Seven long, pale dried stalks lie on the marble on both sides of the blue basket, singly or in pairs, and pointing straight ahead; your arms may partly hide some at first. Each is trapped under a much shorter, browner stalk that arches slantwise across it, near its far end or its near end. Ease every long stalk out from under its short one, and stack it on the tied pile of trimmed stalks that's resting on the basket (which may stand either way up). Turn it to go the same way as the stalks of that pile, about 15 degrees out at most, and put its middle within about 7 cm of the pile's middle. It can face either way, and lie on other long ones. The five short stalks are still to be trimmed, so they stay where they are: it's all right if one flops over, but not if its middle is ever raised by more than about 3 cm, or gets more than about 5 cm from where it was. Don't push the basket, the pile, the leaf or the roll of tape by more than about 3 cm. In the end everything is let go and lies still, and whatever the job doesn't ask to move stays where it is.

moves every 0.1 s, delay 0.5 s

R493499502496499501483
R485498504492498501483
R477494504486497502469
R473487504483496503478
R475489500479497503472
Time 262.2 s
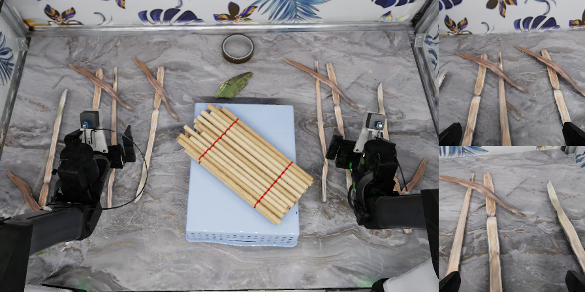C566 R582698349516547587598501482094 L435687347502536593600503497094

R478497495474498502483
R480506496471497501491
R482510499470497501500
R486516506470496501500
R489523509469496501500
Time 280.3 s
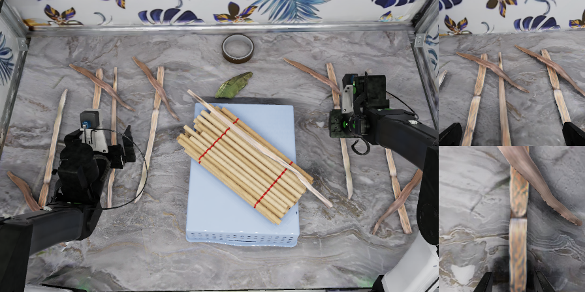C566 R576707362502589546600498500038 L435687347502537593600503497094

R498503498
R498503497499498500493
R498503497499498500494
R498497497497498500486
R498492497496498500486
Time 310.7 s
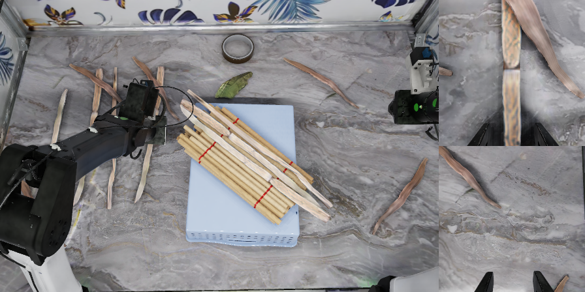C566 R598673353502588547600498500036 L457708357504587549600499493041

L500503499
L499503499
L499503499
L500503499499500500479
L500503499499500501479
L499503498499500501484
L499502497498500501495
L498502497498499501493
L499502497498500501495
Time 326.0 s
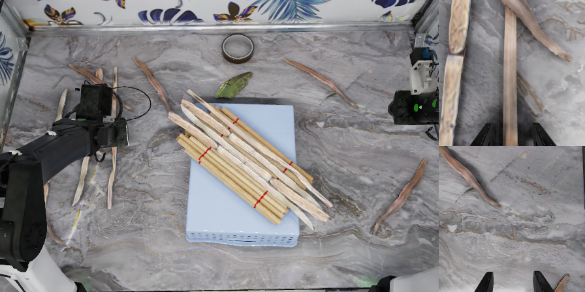C566 R598673353502588547600498500036 L432707354494589546599502510038

hold
hold
hold
L500503499500500500482
L500505499500500500482
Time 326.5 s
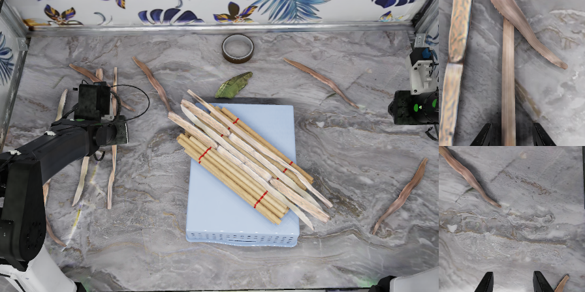C566 R598673353502588547600498500036 L432707355495588548600500510038

L500506499500500500485
L500505500500500500495
L500503500500500500494
L499504499
L499503499499500500493
L499502498499499500495
L499497498498500500488
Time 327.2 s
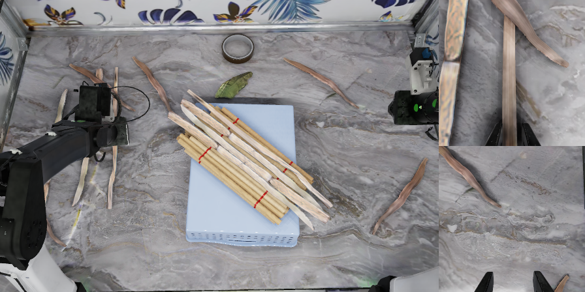C566 R598673353502588547600498500036 L432708355496588548600500509018

L498492498496499500488
L498492495496499500489
L499493492496500500490
L500494486497500500490
L500495480496500500490
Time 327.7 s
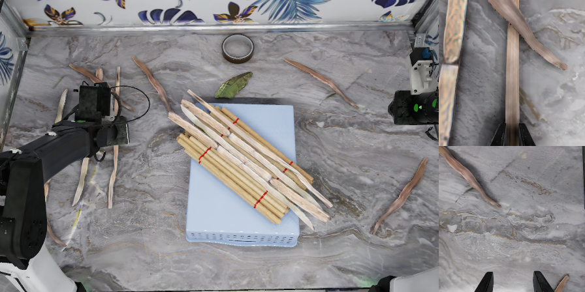C566 R598673353502588547600498500036 L433708356496587549600499509013

L500495470496499500490
L502495464496499500490
L503495462496500500490
L503494463497499500490
L505494464
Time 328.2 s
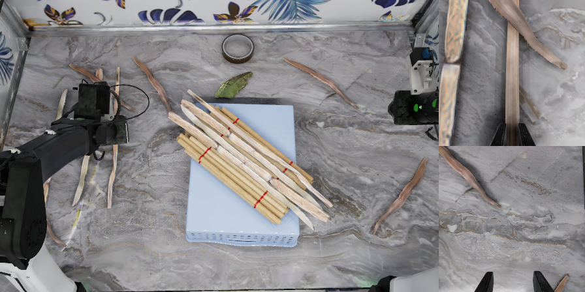C566 R598673353502588547600498500036 L432707355496588547600499509012

L505494464498499499490
L504493466
L503493469
L504493477
L504493481
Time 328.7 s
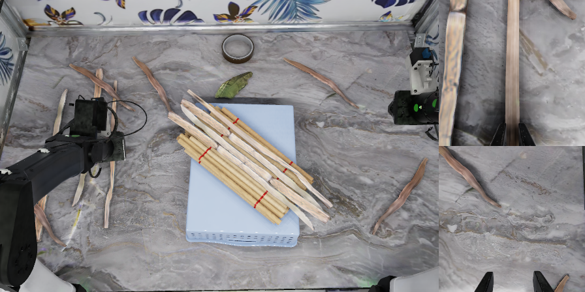C566 R598673353502588547600498500036 L432708343496590543600500509012

L503494483
L502494483
L501494485
L501493489
L500489489499498501490
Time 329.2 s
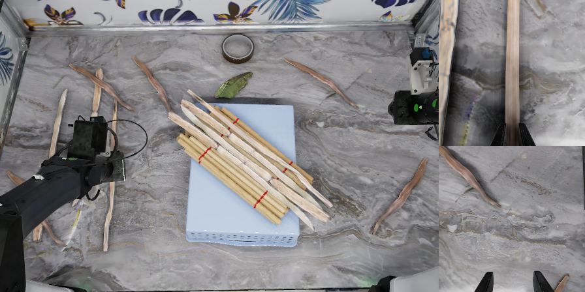C566 R598673353502588547600498500036 L434707331497591542600499509012

L500485487498498501490
L500486489
L500488494
L500491497
L500491499
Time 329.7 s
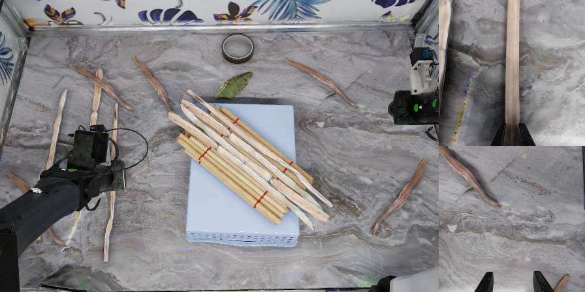C566 R598673353502588547600498500036 L435707326498591541600498509012

L500491501
L500490502
L500491503
L500492503
L500494504
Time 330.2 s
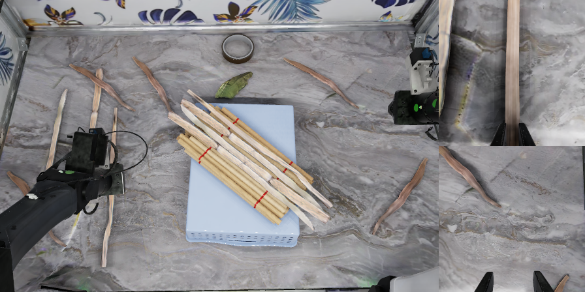C566 R598673353502588547600498500036 L435706323498592539600498509012

L500497502
hold
hold
hold
L502489499
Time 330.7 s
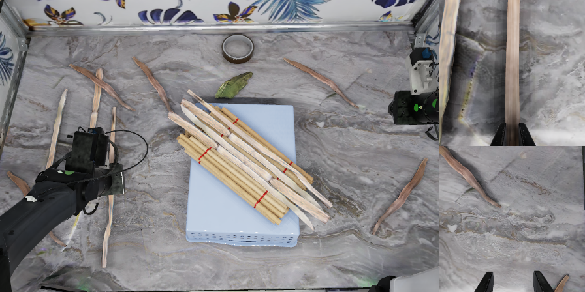C566 R598673353502588547600498500036 L435704322497592539599499510012

L504477497
L512457505501499499490
L518445512502497498490
L528444515501491496490
L533450512499486494490
L541462505497481492490
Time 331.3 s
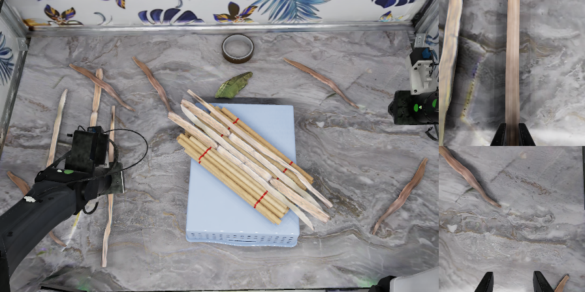C566 R598673353502588547600498500036 L435702323496592540599499510012

L544472503495478491490
L541485498495477492490
L536492497496477493490
L531496497497478494490
L519501498497482496490
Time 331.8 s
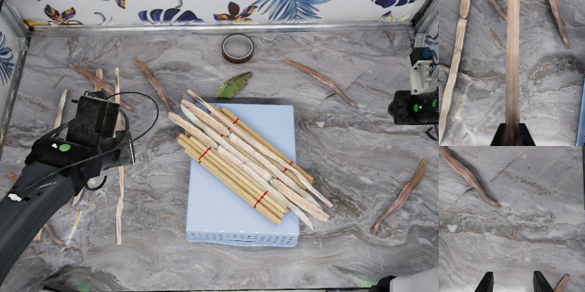C566 R598673353502588547600498500036 L447676332500587549599491514012

L521501499499483496490
L526501499499483496490
L534500500501482495490
L527502500500485497490
L524504499500484497490
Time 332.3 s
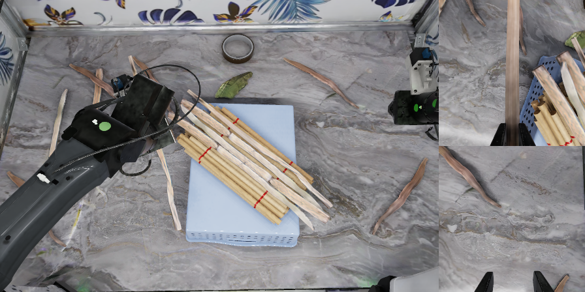C566 R598673353502588547600498500036 L467666334501587550592479534012

L526504499501484498490
L533504500502483497490
L527506498501486499490
L525508499501486499490
L525508499502485500490
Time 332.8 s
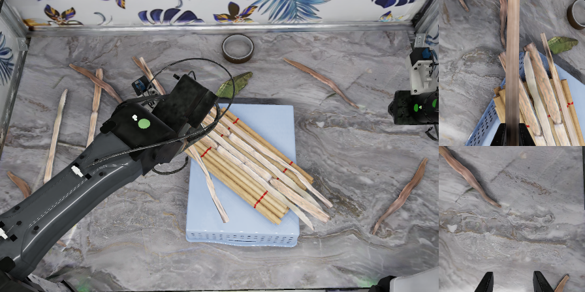C566 R598673353502588547600498500036 L481662333501586552583471547012

L532508499503484499490
L525510498501488501490
L524513498501488501490
L524515499501488502490
L527516501501489502490
